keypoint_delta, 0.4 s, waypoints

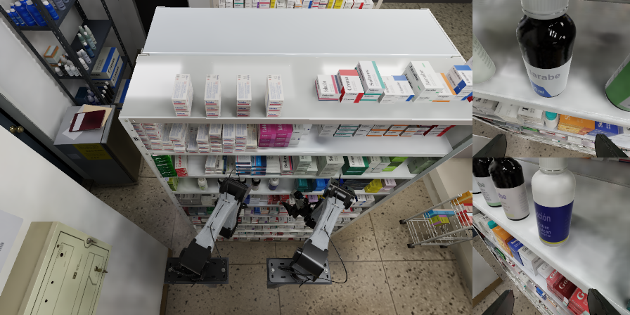R 271 1188 450, -61 36 71, 76 1 65, 64. L -44 1188 454, -16 54 83, 98 1 19, 76. Camera 1226, 1 86 51, 100 -1 0

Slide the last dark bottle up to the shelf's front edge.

done
